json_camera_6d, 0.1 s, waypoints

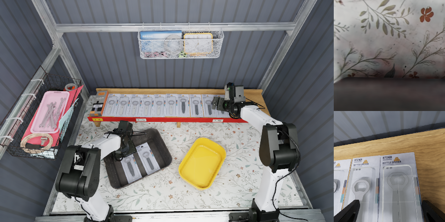R 296 -38 1020, -12 -11 99, 98 15 14, 89. L -216 221 958, -10 44 89, 89 -36 28, 67. Camera 902, -1 -62 -78
{"right": {"position": [0.296, -0.038, 1.020], "rotation": [0.167, -0.982, -0.090, 0.978, 0.154, 0.138], "gripper": 0.089}, "left": {"position": [-0.216, 0.221, 0.958], "rotation": [-0.442, -0.823, 0.357, 0.892, -0.359, 0.276], "gripper": 0.067}}

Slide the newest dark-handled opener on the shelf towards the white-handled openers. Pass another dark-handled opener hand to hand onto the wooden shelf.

{"right": {"position": [0.306, -0.069, 0.980], "rotation": [0.163, -0.981, -0.107, 0.979, 0.147, 0.138], "gripper": 0.089}, "left": {"position": [-0.216, 0.221, 0.958], "rotation": [-0.442, -0.821, 0.362, 0.891, -0.354, 0.285], "gripper": 0.054}}
